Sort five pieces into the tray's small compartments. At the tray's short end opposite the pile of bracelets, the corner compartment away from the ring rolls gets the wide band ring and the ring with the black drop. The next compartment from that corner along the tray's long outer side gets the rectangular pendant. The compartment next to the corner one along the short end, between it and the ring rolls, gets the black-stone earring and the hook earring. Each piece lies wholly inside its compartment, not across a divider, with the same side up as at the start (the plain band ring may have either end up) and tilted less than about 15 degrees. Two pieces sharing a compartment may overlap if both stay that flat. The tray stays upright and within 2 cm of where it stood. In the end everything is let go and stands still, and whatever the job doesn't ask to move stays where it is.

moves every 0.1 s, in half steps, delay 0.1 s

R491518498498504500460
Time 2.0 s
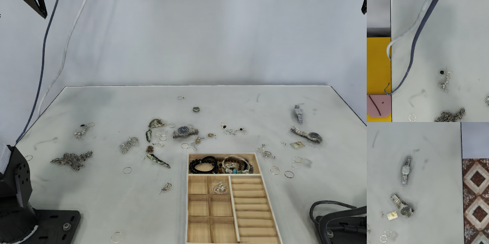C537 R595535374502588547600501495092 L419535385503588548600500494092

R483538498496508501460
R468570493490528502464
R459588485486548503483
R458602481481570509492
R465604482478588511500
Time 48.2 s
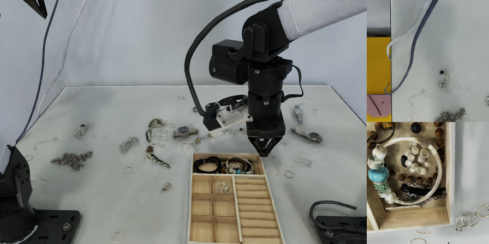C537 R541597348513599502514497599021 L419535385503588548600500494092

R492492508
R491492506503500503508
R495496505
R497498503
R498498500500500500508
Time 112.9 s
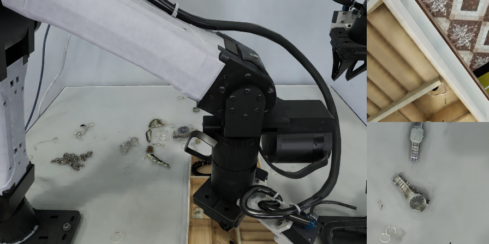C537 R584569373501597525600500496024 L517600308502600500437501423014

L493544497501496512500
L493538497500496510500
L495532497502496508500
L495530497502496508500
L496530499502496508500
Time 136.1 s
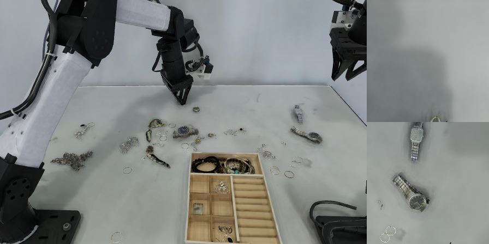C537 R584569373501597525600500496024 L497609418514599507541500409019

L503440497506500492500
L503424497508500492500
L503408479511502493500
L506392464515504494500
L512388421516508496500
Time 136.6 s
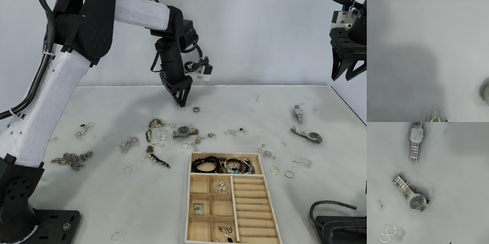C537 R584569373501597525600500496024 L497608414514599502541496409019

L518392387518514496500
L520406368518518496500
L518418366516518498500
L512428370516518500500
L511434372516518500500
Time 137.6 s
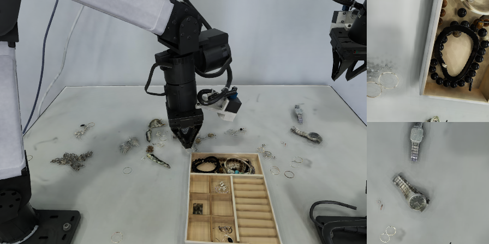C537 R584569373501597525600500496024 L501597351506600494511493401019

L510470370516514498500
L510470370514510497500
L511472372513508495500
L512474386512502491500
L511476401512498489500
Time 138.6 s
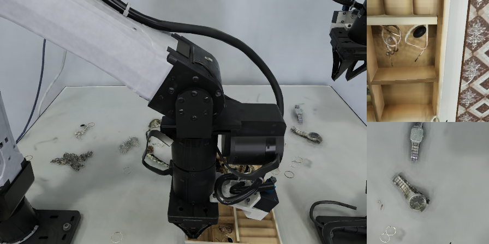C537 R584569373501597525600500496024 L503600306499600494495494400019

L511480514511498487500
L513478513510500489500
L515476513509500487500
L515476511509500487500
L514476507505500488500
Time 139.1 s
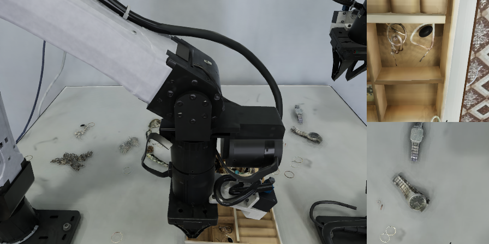C537 R584569373501597525600500496024 L503600307500600497496497400019

L509480504504500491500
L507488503
L504496501
hold
hold
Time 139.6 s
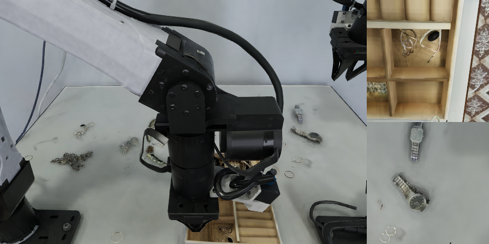C537 R584569373501597525600500496024 L504598308504600500496500400019

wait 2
L504510509499500502500
L509522519499498504500
L507526519
L504530518500500508500
L499534513498502511500
L498536511499504513500
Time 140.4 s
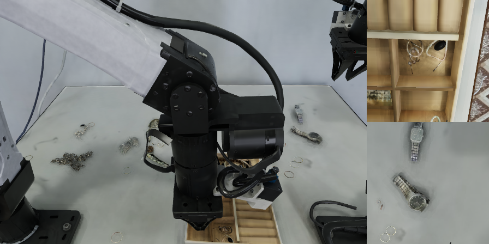C537 R584569373501597525600500496024 L505599309505600500497500400019

L499538504499504513500
L500538498500506510500
L501530498500506508500
L498522500500504508500
L496520501500504508500
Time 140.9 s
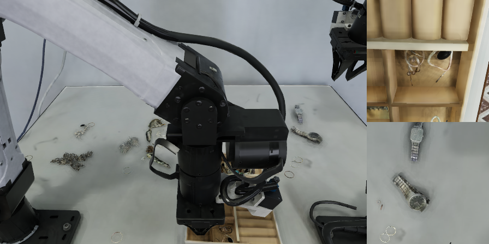C537 R584569373501597525600500496024 L506603309502600500497500400019

L496518501499504506500
L496516501499504506500
L496516501499504506500
L498514500499504506500
L500508502
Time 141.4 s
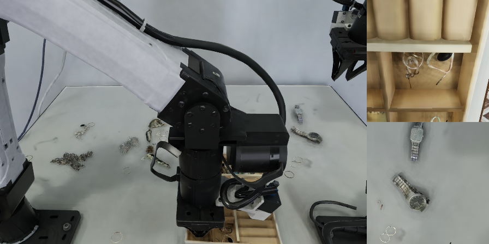C537 R584569373501597525600500496024 L505605309500600500495500400019

hold
hold
hold
hold
hold
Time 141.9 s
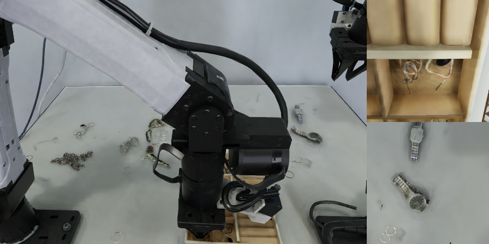C537 R584569373501597525600500496024 L506605309499600500494500400019

hold
L491504490499502504500
L483508481500504508500
L487510487500500508500
L494512493
L498508499500496502514
hold
L498500499500496500496
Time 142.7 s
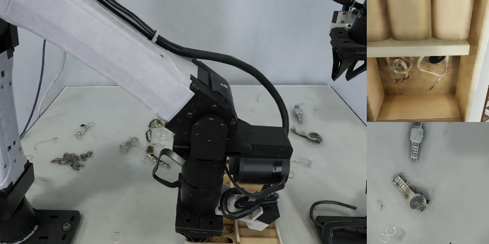C537 R584569373501597525600500496024 L504607308495600500492500400028

L498500499500496500495
L498500499500496500495
hold
hold
hold
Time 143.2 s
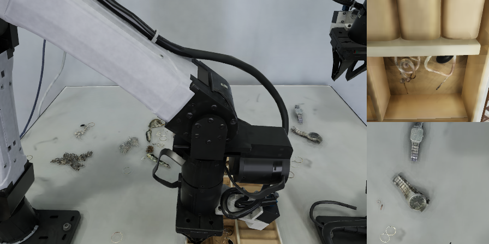C537 R584569373501597525600500496024 L504607308495600500494500400022

hold
hold
L500484498499502496500
L501466498498502490500
L504450499499502486500
L502436500498502482500
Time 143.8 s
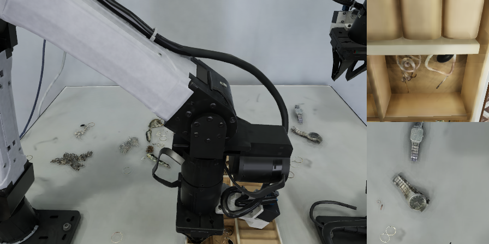C537 R584569373501597525600500496024 L504606308497600500495500400022

L503440528499500486515
L503450557500500490515
L507466605500496492508
L513472641500496492500
L513476659502496489500
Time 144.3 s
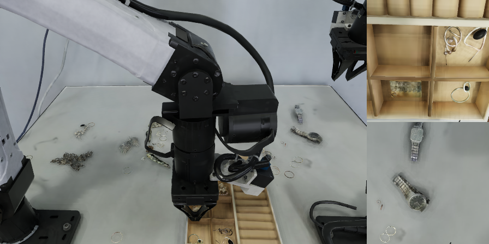C537 R584569373501597525600500496024 L504598318501600499500499400037

L514482661502500491500
L511492658501502496500
L507500659500500498500
L507500659499500496500
L507498661501498496500
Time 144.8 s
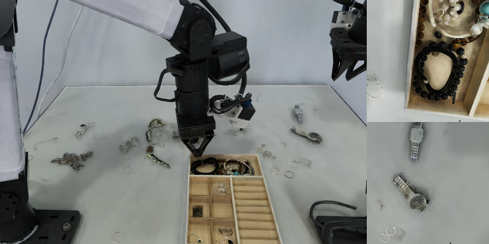C537 R584569373501597525600500496024 L506596353506600501512500401037

L507498661501498496500
L507498661501498496500
L505500661501498496500
L505502661501500496500
L506512645501502496500
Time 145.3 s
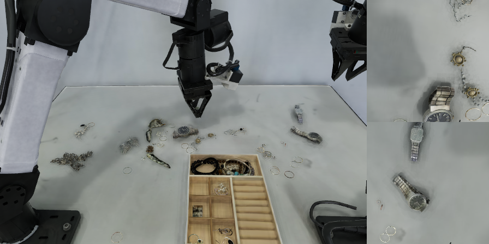C537 R584569373501597525600500496024 L507595387507600502520500402037

L504522629501504496500
L502534580
L501540539500506498500
L498528511498506499500
L500516508
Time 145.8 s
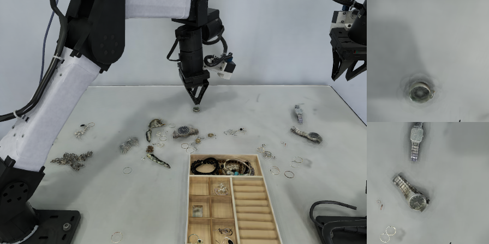C537 R584569373501597525600500496024 L507599406508600502522501403037

L499514502
L497514503
L497514503
L497514503
L497514503
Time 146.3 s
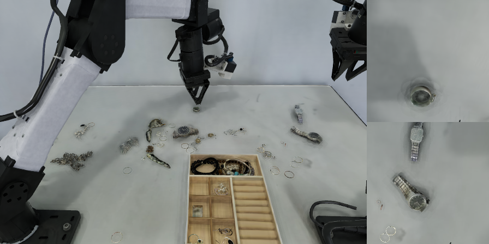C537 R584569373501597525600500496024 L508600406509600502521500402037

L495510503
L495506503
L497502503
hold
hold
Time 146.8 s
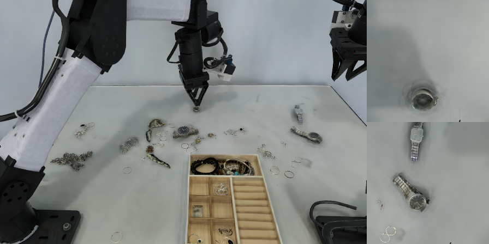C537 R584569373501597525600500496024 L508601406509600501520500402037

hold
L500500498500484500500
L500500498500470500500
L499500496499434502500
L499494496499404502500
L500492498500380502500
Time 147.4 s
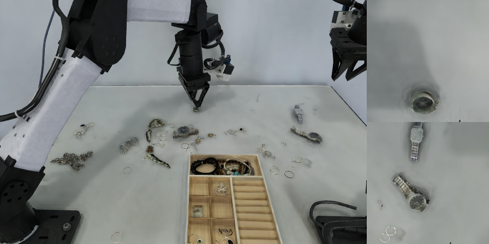C537 R584569373501597525600500496024 L507602406508600502536498407037

L498492499500364502500
L501488496502370501500
L503484495504380501500
L503486493504408501500
L501484496505428503500
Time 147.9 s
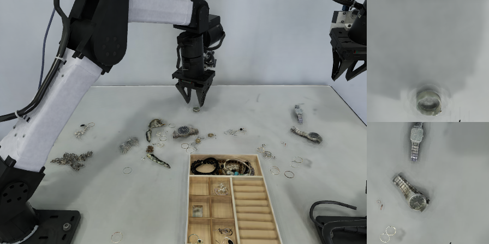C537 R584569373501597525600500496024 L507603406505600504589497454037

L501484498505454503500
L503482497507474503500
L504482499507486503500
L503484497507492503500
L503482497507494503500
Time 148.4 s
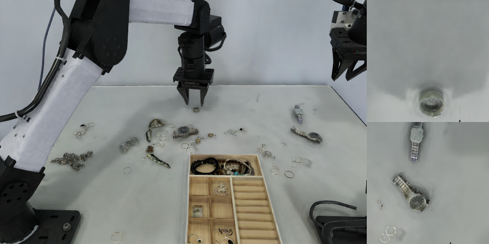C537 R584569373501597525600500496024 L507604406504600505597497476037

L503484497507496503500
L501484498505498503500
L500484500
L499484502
L501484504
